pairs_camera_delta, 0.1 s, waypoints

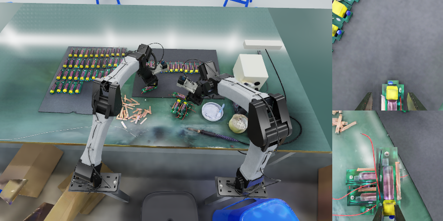R 109 -63 898, -47 20 86, 44 -79 42, 14. L -68 -159 1021, 34 30 89, 46 77 -44, 41. Camera 836, 0 -52 -86

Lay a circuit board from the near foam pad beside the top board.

R: position x=+0 y=+10 z=+21 rotation rx=-2.9 ry=+1.0 rz=-0.6 grip=-7 | L: position x=+0 y=+9 z=+10 rotation rx=-1.4 ry=-0.3 rz=+0.2 grip=+1
